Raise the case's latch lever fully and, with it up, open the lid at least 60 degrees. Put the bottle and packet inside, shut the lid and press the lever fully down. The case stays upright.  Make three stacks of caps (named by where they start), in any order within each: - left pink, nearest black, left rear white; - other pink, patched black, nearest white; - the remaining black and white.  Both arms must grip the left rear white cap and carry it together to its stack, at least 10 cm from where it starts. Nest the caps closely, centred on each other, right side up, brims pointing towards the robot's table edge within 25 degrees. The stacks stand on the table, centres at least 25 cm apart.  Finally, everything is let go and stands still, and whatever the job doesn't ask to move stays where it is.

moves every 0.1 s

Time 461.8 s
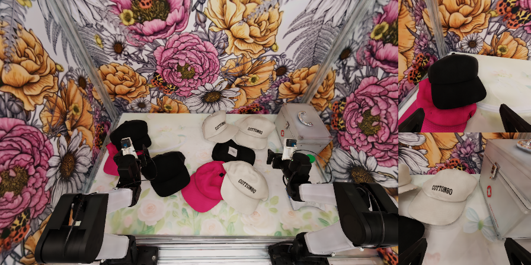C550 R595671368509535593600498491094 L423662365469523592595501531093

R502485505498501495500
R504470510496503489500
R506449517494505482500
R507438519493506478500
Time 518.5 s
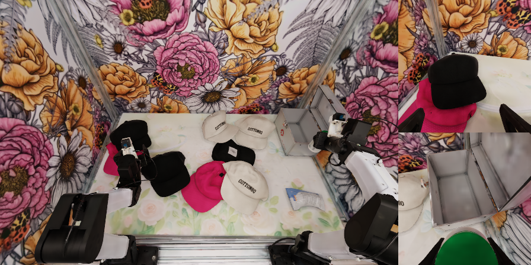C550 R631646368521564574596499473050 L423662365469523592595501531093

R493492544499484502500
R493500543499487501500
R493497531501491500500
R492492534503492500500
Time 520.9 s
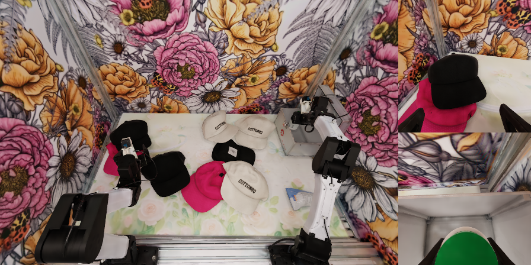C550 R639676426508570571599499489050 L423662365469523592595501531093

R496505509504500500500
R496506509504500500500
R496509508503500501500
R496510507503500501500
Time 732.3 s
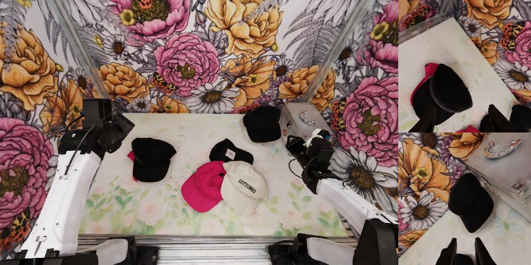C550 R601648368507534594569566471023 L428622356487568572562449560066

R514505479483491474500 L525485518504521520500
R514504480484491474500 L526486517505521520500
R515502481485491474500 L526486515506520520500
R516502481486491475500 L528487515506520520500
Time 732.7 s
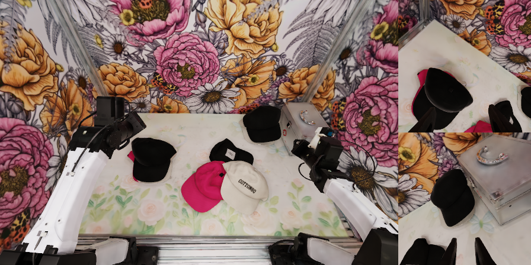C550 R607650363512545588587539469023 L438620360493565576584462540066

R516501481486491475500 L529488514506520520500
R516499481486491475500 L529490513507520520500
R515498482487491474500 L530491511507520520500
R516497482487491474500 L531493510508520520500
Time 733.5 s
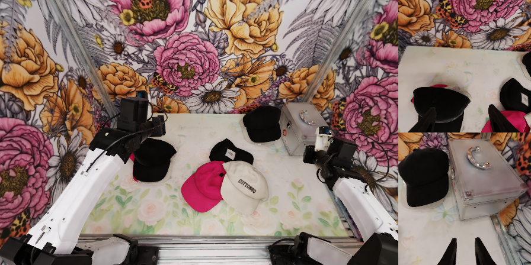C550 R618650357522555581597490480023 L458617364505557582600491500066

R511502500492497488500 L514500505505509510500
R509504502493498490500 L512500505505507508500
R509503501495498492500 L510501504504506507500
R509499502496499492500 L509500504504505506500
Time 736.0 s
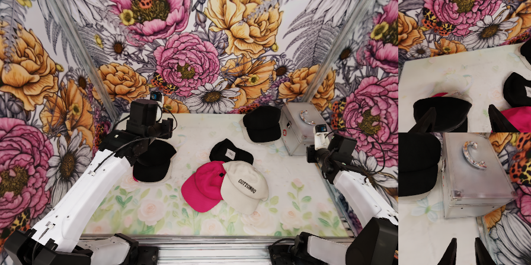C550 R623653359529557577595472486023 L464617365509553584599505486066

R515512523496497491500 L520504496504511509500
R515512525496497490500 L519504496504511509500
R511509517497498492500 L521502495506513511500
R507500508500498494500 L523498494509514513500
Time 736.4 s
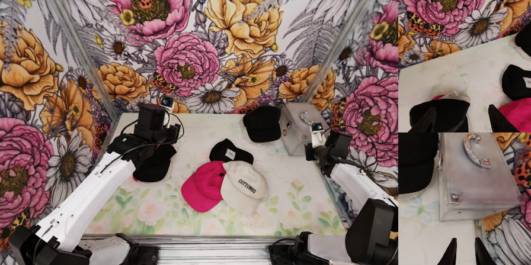C550 R626657364530560574594467489023 L472621363514553583595515474066

R505496507501498495500 L529500491510517515500
R503497506501499496500 L530499488512518516500
R503499505500499497500 L528496487513518516500
R503500504 L528495486515518515500
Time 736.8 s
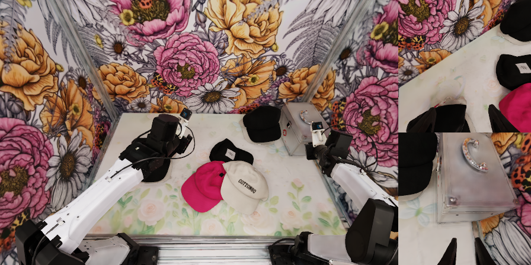C550 R627656365531558575593465489023 L483626359523551583584533457066

R503501504 L528495486515518515500
R501502502 L528497486515518515500
R501502501 L528498485515517515500
L528499484516517514500
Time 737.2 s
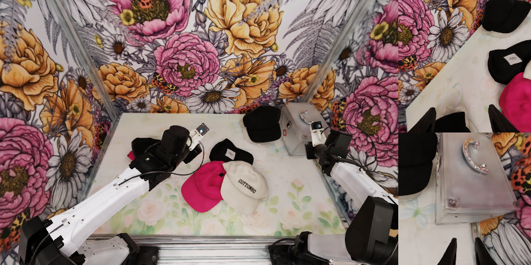C550 R627656365531558575592463490023 L493630355530548582569548446066

L527500482516517514500
L525501482517517513500
L525501480518517513500
L524503479518517512500
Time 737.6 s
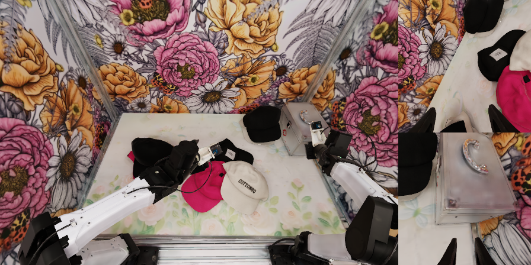C550 R627656366531558575592463490023 L503638346540544580545567441066

L524504477519517512500
L523505477519517511500
L522505476520516510500
L522505476520516509500
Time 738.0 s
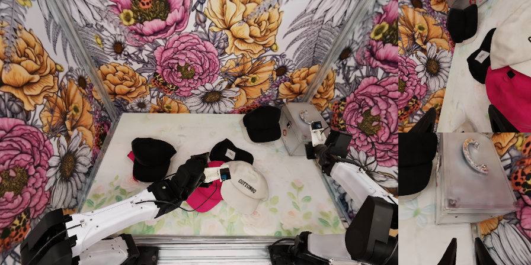C550 R627656366531558575592463490023 L511646337550540577521581445066

L515497485515511505500
L515499486515511505500
L517504485515511505500
L515509485512510505500
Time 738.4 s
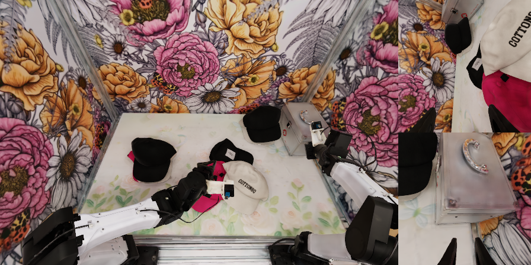C550 R627656366531558575592463490023 L516650330557534575507588454066

L514516483512510506500
L514515483514510506500
L514513483513510505500
L513517483513510505500
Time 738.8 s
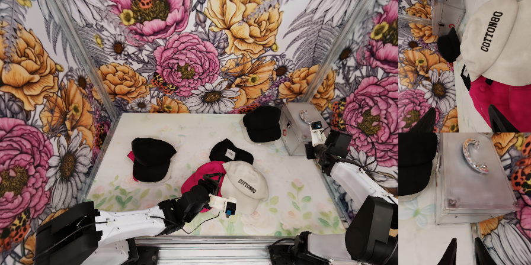C550 R627656366531558575592463490023 L520660323562533571493593463066

L512516484514509503500
L512520481514510503500
L512523480514510503500
L511517483514509500500
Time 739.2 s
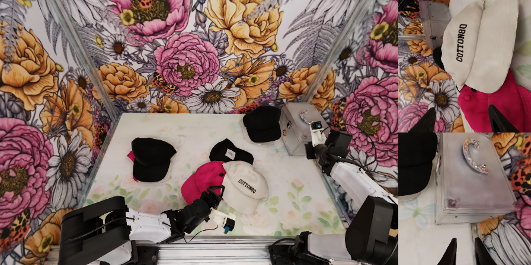C550 R627656366531558575592463490023 L523672316567533567479594474066

L511512485513508499500
L510506488512507497500
L509494494509504495500
L507494495508504495500
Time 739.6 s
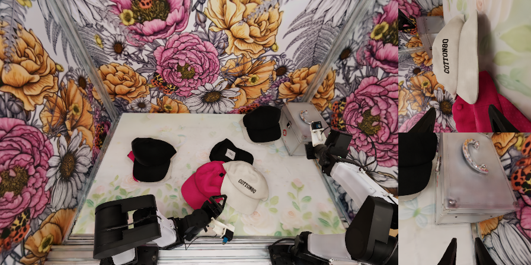C550 R627656366531558575592463490023 L525679311570530564474595484066

L506495496507503496500
L504503494505503498500
L503505494504503499500
L503501495504503498500
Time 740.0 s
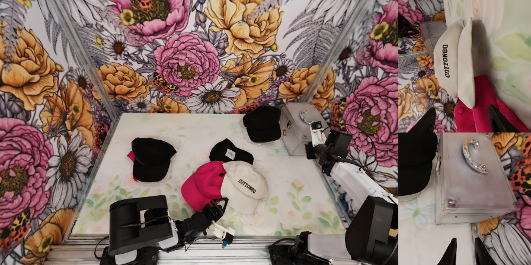C550 R627656366531558575592463490023 L526681310573527563473596490066

L503501496503502498500
L503501496503502498500
L503502495503502499500
L502502496502502499500
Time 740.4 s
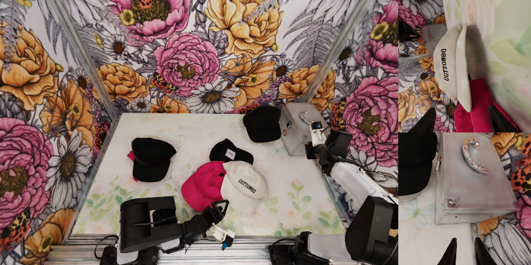C550 R627656366531558575592463490023 L527682308574525562473596494066

L501500498
L501498500
L501498500
hold
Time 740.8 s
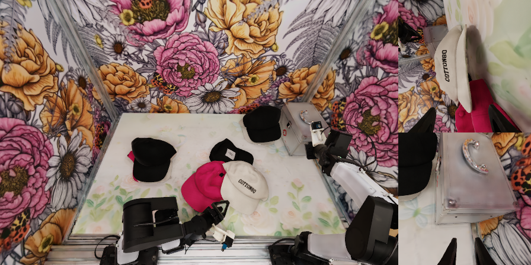C550 R627656366531558575592463490023 L527682308575524562473596495066

hold
hold
hold
hold
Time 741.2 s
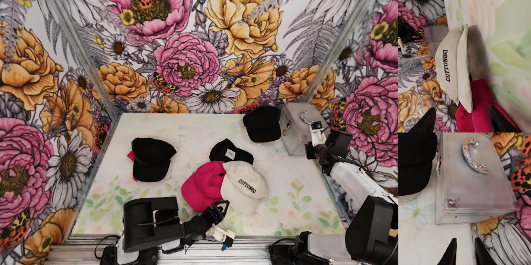C550 R627656366531558575592463490023 L527682308575523562474596496066

L506501504500500499500
L511502508500500498500
L513501508
L514497510501501497500
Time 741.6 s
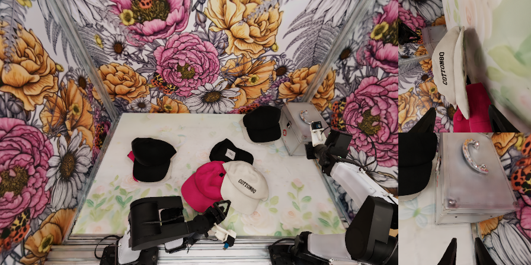C550 R627656366531558575592463490023 L529684309575524562474596495066

L513494510501501497500
L513495509
L510496506
L509499506
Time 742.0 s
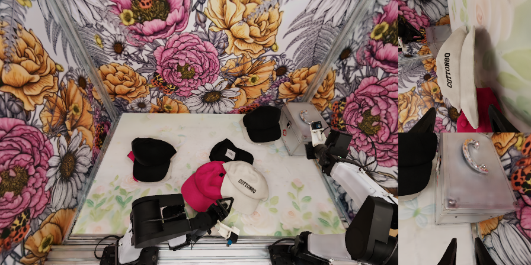C550 R627656366531558575592463490023 L532682311576521562477597496066

L508501507
L509501508
L510501508
L508503506
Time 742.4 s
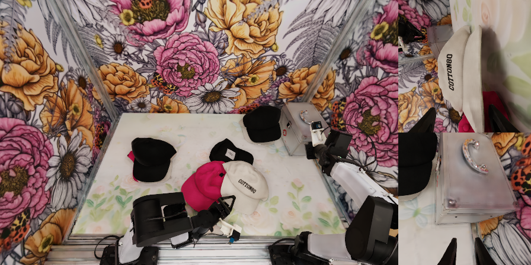C550 R627656366531558575592463490023 L534682313576520562478597496066

L505504504
L503504503
L502503503
L502503503
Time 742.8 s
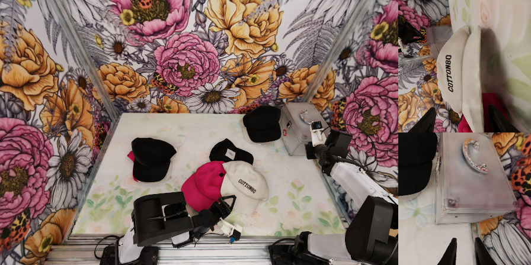C550 R627656366531558575592463490023 L535682313576520562477597496066

L502502503
L502502502
L502501501
hold
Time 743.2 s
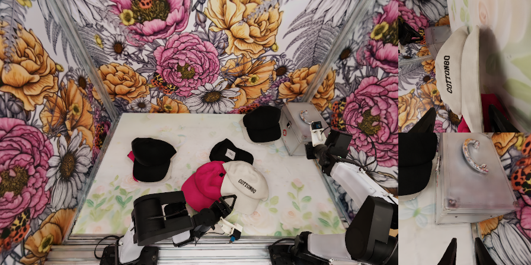C550 R627656366531558575592463490023 L535683313576521562476597496066

hold
hold
hold
L500499500500499500491
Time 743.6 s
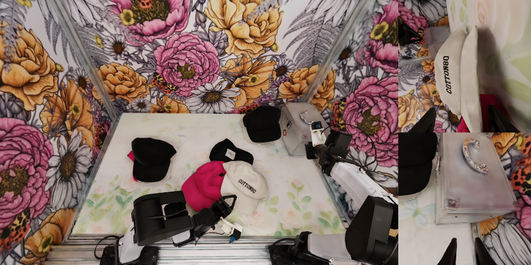C550 R627656366531558575592463490023 L535683314576522562475597496064

L500499500500500500491
L500499500500499500482
L500498500500499499482
L500498500500499499482
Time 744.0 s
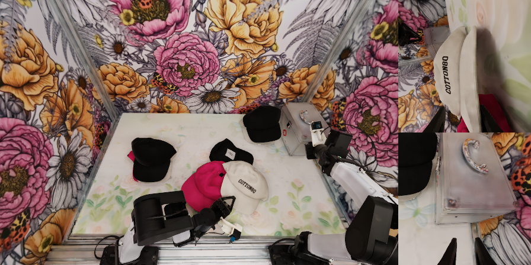C550 R627656366531558575592463490023 L535683314576522561475597496040

L500498500500500499482
L500498500500500499482
L500498500500500499482
L500498500500500499485
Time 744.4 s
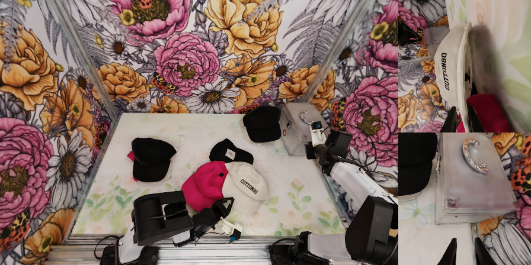C550 R627656366531558575592463490023 L535683314576522561475597496013

L500498500500500499488
L500498500500500499491
L500499500500500499493
L500500500500500500494
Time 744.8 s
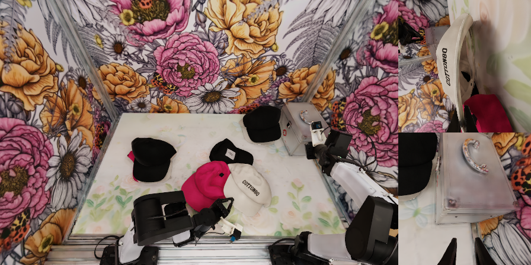C550 R627656366531558575592463490023 L535683314576521562476597496006

L500501499500500501495
L499502500500500501495
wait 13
L506499492
L513496484
L519493478
L522491474
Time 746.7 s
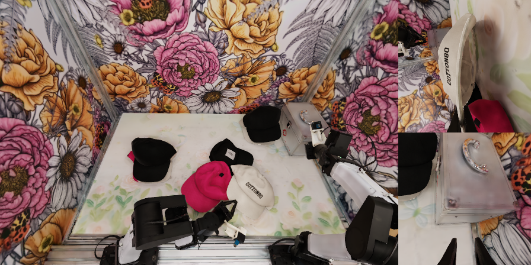C550 R627656366531558575592463490023 L539681309576520562476597497005

L517482479501499498495
L511473485503499495496
L505464493506498492497
L503455498508498488497
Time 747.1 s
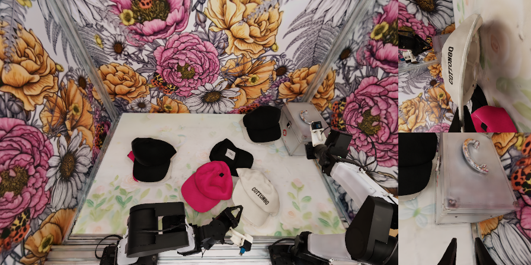C550 R627656366531558575592463490023 L542677304577519562476597500003

L503458500507498488497
L503463501505499488497
L503468499503499489497
L503471499502500489497
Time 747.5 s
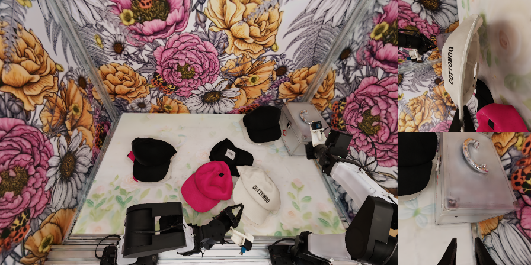C550 R627656366531558575592463490023 L542675305576516563477597504003

L503472499502499489498
L503473499502500489498
L503475499501500490498
L502481499501500492498
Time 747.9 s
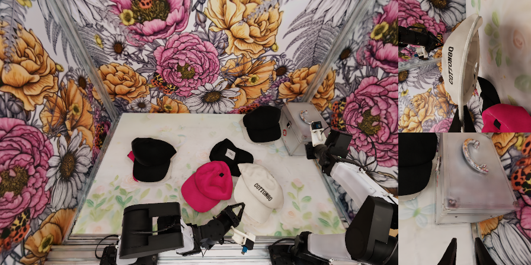C550 R627656366531558575592463490023 L543669305577510563483598505003

L502489499500500495498
L501497500
hold
L500502500
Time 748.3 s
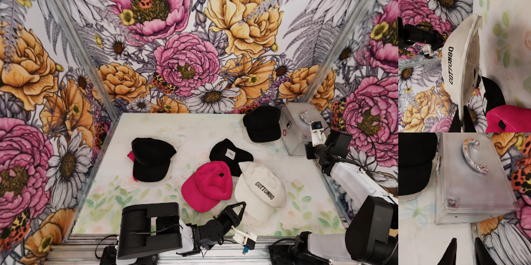C550 R627656366531558575592463490023 L543667304577507563486599506003

L500502500
L500502500
L501502500
L500502500
L500502500
L500502500
